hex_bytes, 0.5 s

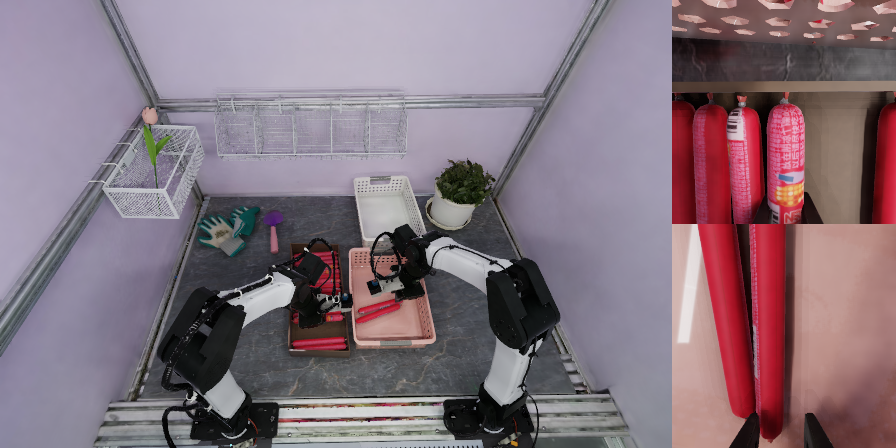R 179 835 418, -20 98 -5, -27 0 96, 28. L -39 847 353, 34 94 2, 7 0 -100, 16. Camera 870, 0 77 64, 100 0 0

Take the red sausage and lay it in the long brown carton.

80380A8318487F97F8B477FB8128017F87F57F8ABF
